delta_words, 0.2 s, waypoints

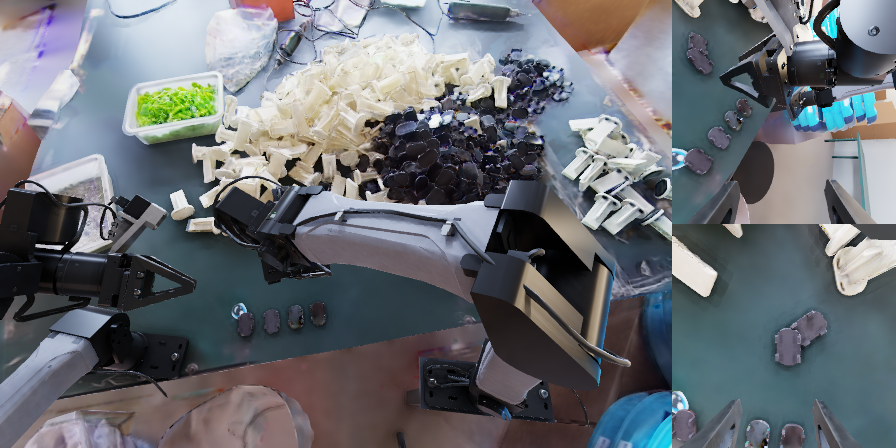R -92 557 235, -10 95 29, 97 3 24, 56. L -232 448 155, 92 39 1, 37 -85 -37, 62. Camera 632, -3 87 48, 100 4 0

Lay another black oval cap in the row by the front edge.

R left 7 down 2 away 27 tipaway 4 ccw 1 tipright 1 open 1 L down 1 tipnear 1 open 1
